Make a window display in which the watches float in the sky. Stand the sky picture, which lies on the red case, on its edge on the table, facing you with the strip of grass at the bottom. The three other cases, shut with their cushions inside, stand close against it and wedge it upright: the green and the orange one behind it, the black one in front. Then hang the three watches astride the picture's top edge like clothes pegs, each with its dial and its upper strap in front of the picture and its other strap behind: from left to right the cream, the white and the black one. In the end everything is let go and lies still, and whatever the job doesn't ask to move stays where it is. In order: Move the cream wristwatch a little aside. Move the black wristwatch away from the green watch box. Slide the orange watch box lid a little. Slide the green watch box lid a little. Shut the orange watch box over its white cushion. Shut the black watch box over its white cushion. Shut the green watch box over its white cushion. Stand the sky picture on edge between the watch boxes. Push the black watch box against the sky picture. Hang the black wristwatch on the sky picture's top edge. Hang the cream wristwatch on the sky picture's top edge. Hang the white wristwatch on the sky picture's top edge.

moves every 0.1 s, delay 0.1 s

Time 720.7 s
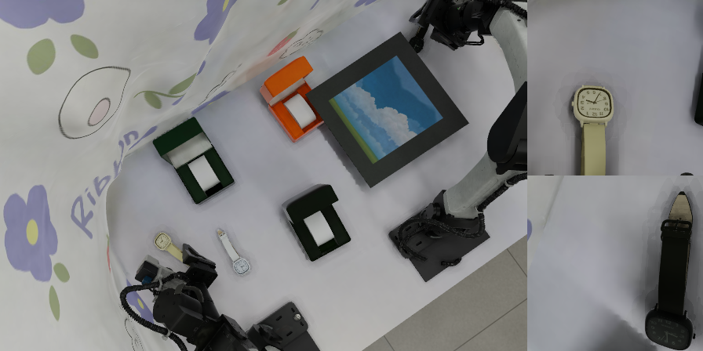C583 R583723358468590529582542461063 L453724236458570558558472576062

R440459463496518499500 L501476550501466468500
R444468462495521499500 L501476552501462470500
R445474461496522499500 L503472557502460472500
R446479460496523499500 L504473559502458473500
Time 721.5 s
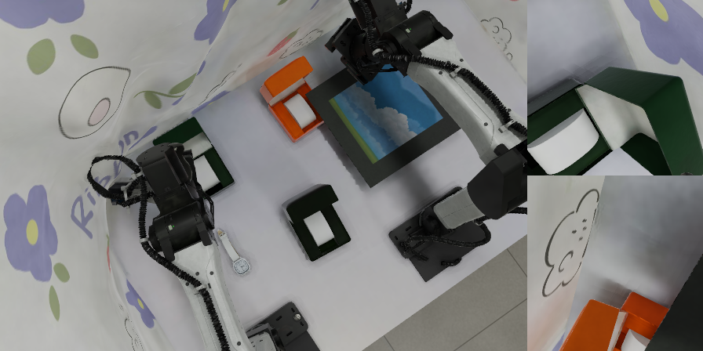C583 R534709333471592526570539440063 L455704280473586543487453587062

R464475479504521502500 L503505522495473483500
R468480485504520502500 L502507518495478486500
R476490491503517501500 L503509510495485490500
R481500496503515499500 L503509505495489492500
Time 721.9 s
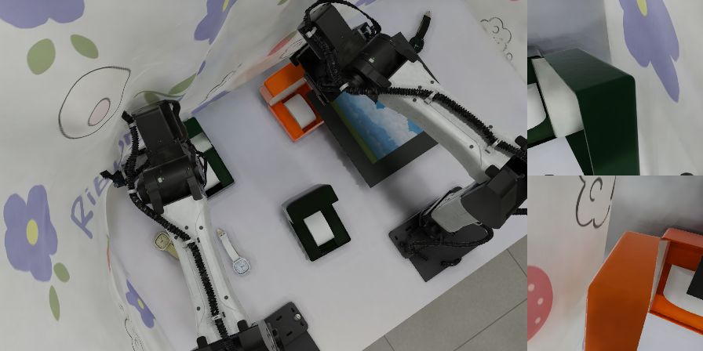C583 R518703324470590530559543432063 L454702291477590537459456580062

R490503500503512498500 L504509500495493495500
R495500503504510498500 L504508499496496496500
R500495506505507498500 L504509498496497497500
R502493508505506499500 L504508499496498498500
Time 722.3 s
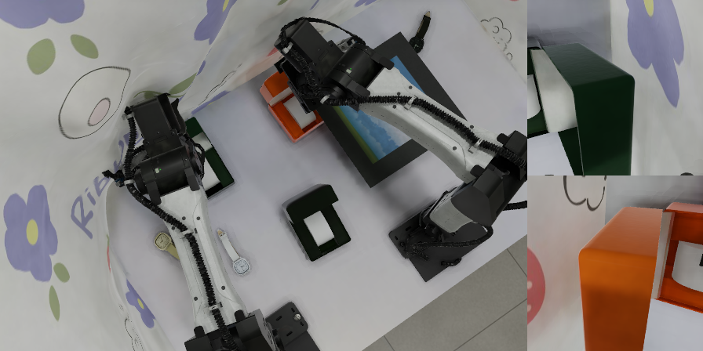C583 R513705321472591531554541426063 L454703292478591535452459578062

R503493507505504498500 L504508499496499498500
R503495506505503498500 L504508500496499498500
R503495506505503498500 L503507500497499498500
R503495506505502498500 L502505499
